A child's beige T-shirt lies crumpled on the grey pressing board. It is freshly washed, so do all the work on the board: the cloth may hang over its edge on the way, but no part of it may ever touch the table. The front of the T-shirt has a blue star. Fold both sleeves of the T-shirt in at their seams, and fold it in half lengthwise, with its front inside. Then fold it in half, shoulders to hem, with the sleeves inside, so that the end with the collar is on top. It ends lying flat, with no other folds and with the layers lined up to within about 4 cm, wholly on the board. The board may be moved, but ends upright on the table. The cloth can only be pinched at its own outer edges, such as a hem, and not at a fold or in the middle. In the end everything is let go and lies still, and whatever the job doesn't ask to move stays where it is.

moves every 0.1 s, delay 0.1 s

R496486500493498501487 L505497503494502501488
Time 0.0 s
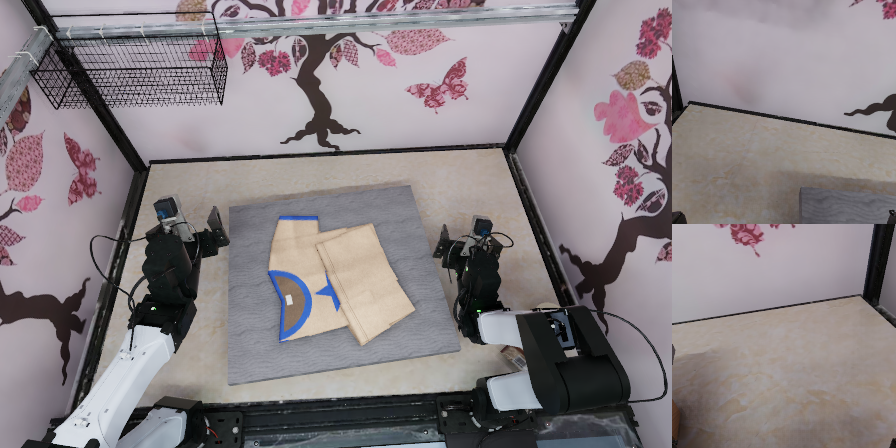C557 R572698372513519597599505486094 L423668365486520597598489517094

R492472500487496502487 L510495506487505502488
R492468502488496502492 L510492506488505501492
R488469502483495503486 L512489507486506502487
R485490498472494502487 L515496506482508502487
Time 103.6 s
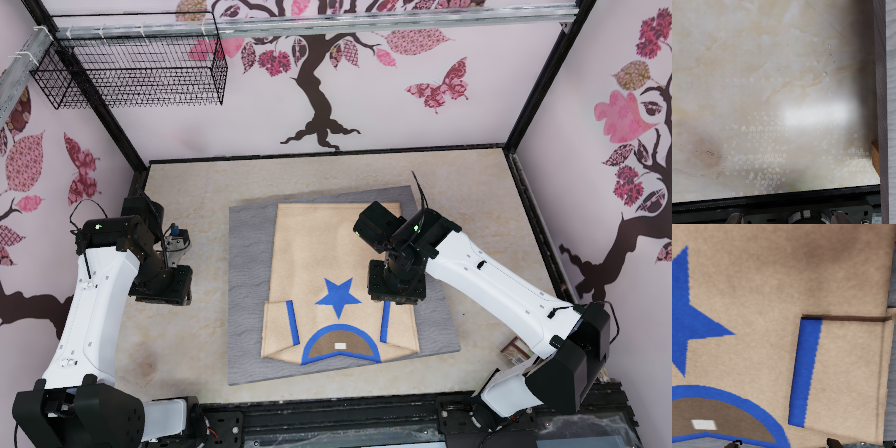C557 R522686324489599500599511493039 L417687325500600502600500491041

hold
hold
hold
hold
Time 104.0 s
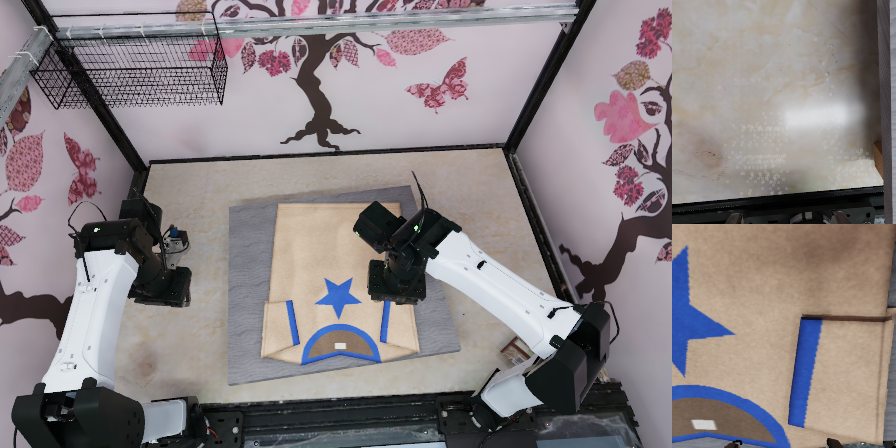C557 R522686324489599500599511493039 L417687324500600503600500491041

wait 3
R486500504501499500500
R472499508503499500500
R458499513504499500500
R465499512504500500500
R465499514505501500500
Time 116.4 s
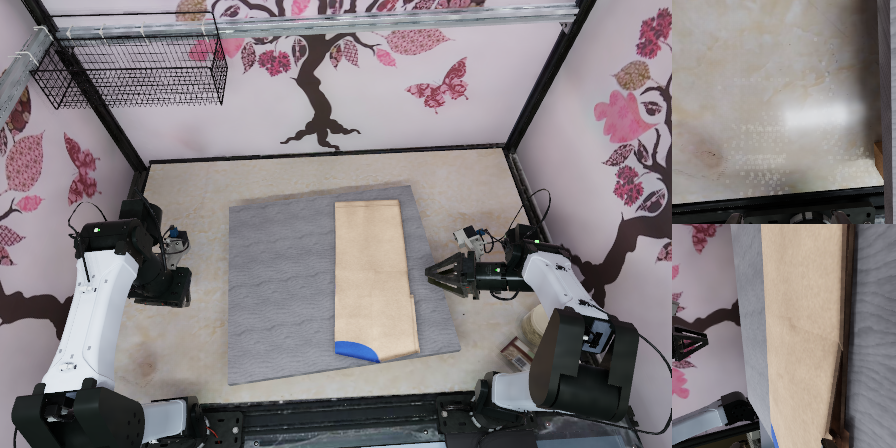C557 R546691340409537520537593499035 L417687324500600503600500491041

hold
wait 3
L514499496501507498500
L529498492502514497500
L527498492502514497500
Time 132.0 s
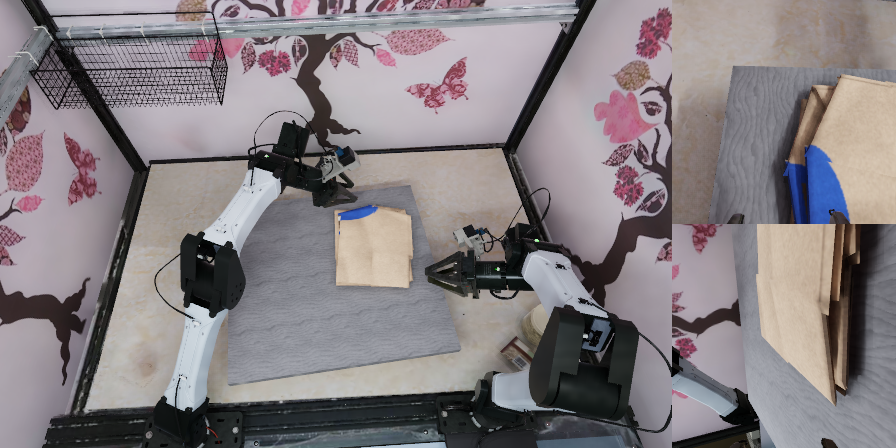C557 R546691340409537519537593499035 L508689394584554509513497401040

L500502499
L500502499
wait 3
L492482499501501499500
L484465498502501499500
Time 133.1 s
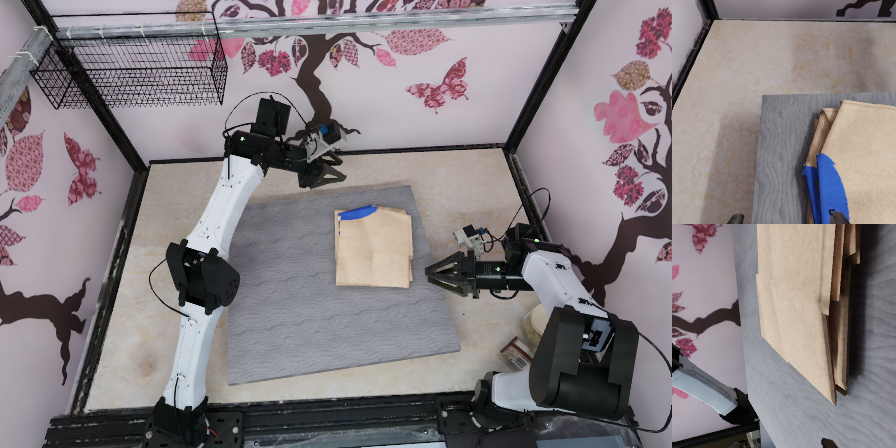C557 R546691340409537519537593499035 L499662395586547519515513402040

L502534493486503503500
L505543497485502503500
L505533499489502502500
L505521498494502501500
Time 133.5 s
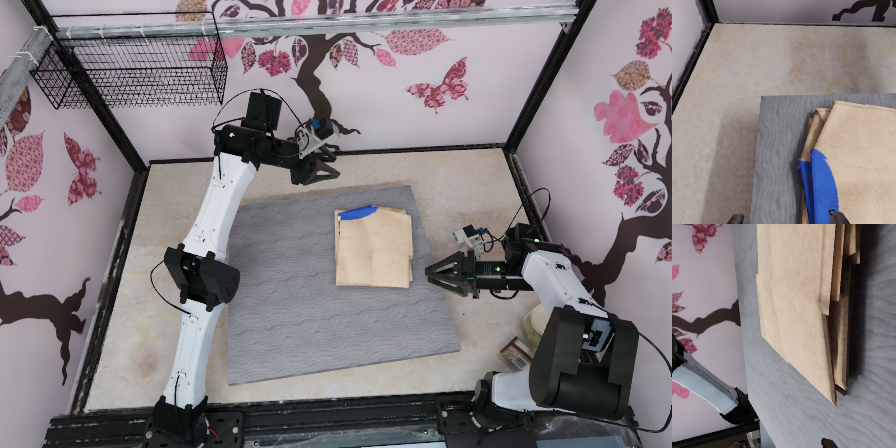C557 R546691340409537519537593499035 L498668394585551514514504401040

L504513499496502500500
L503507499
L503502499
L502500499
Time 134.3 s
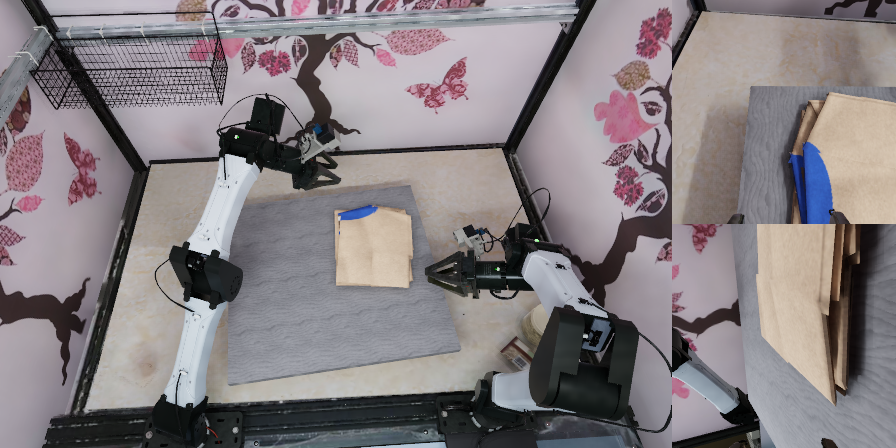C557 R546691340409537519537593499035 L499671394585551511513501401040

hold
hold
hold
hold
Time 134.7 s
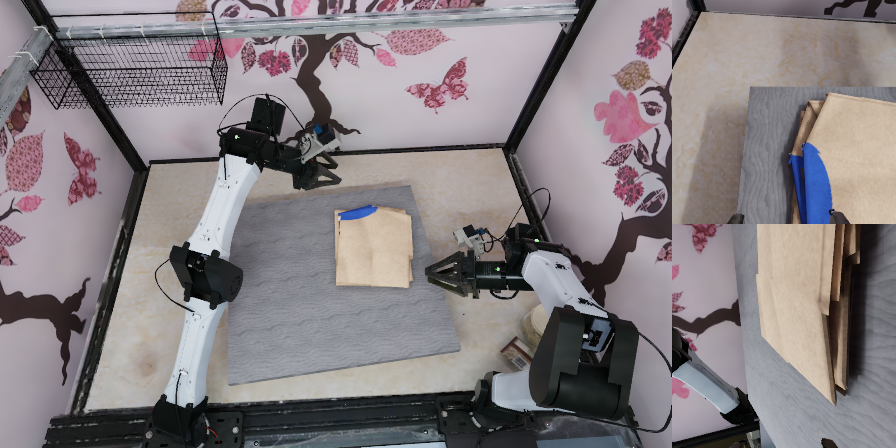C557 R546691340409537519537593499035 L499671394585551511513501401040

hold
hold
hold
hold
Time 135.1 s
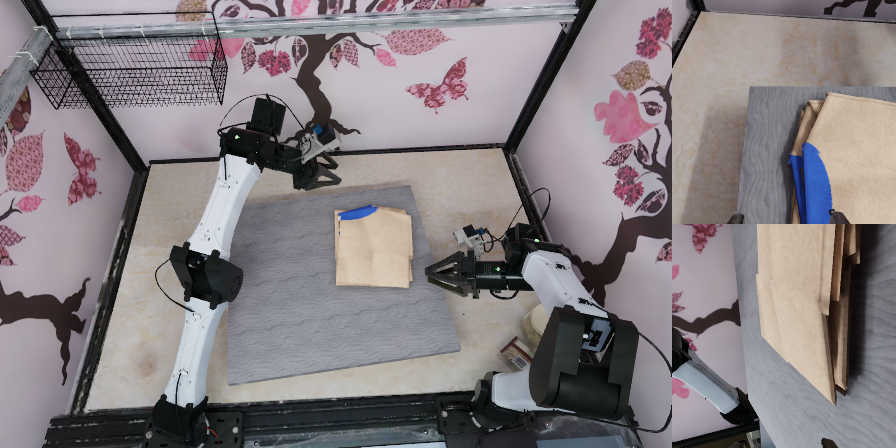C557 R546691340409537519537593499035 L499671394585551511513500401040

hold
hold
hold
hold
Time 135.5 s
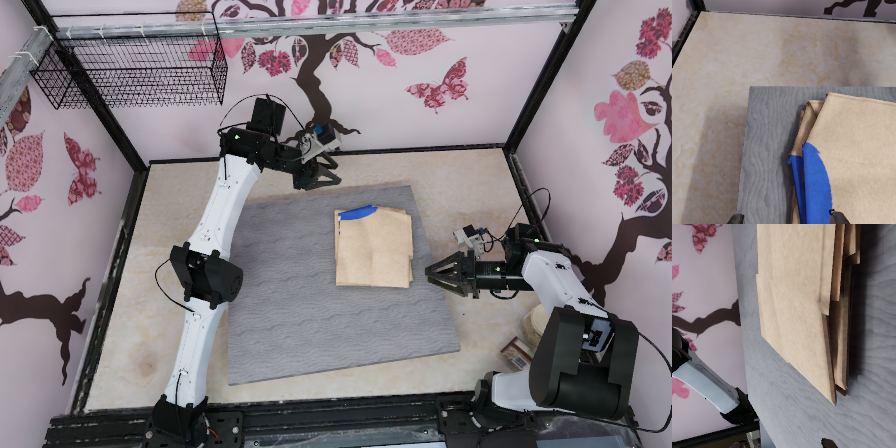C557 R546691340409537519537593499035 L499671394585551511513500401040

done
